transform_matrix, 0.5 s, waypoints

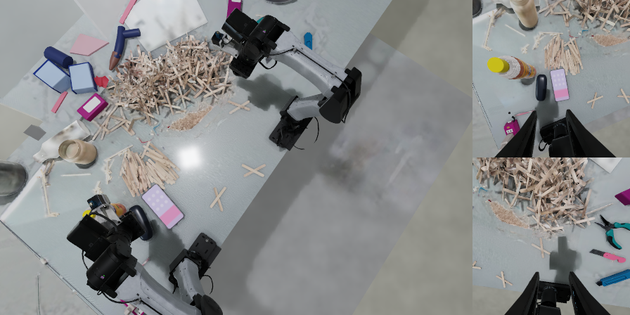R 236 -304 205, 26 7 -96, 11 -99 -5, 45. L 218 271 262, 36 -14 -92, -38 -93 0, 45. Camera 4 45 1093, 8 -12 -99, -81 -58 0
right matrix: 0.960 0.112 0.258 0.236 0.096 -0.993 0.074 -0.304 0.265 -0.046 -0.963 0.205; gripper: 0.045
left matrix: 0.855 -0.376 0.358 0.218 -0.348 -0.927 -0.142 0.271 0.385 -0.003 -0.923 0.262; gripper: 0.045

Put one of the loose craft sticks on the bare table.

right matrix: 0.977 0.179 0.117 0.210 0.174 -0.983 0.058 -0.265 0.126 -0.037 -0.991 0.109; gripper: 0.044
left matrix: 0.539 -0.836 0.101 0.117 -0.817 -0.549 -0.179 0.151 0.205 0.013 -0.979 0.170; gripper: 0.044
